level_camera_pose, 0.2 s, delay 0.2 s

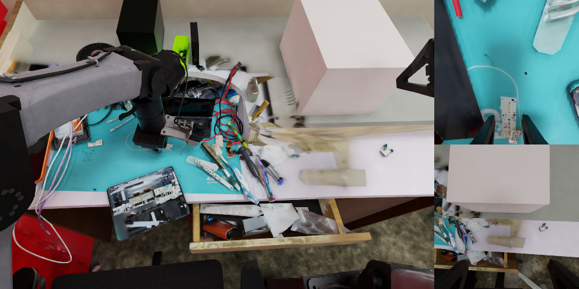R 325 243 247, -5 88 48, 100 1 9, 92. L -118 539 289, -1 100 -2, -12 -2 -99, 33. Camera 553, 4 88 47, 100 -5 0
R581561312495588548600501509092 L470635322499600498488498401033

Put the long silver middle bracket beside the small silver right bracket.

L471635322499600498489498401024
